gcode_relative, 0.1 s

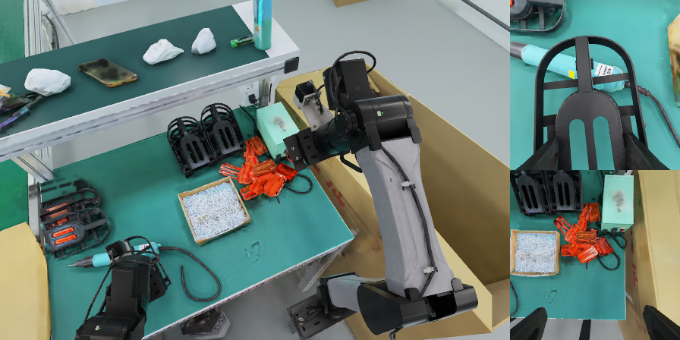R 277 -272 306, 49 2 -87, 3 -100 -1, 92. L 234 169 90, 60 3 -80, 7 -100 2, 61. Camera -15 -20 818, 48 -21 -85, -41 -91 -1

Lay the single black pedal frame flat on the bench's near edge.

T2 G91 G1 X-7.7 Y1.0 Z-7.7 A-0.9 B-1.8 C-0.3 S19.8
